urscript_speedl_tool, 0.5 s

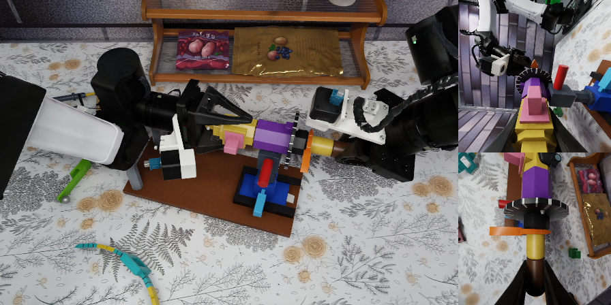R 170 413 308, -41 84 34, 24 -26 93, 25. L 23 420 352, 96 -1 -26, -2 99 -11, 38. Camera 590, 1 81 59, 100 -1 0

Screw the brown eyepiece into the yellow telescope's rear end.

speedl(in_tool([0.001, 0.001, 0.000, 0.00, 0.00, 0.00]), a=5) # right
rq_move(203) # right
speedl(in_tool([0.001, -0.001, 0.000, 0.00, 0.00, 0.12]), a=5) # left
rq_move(167) # left
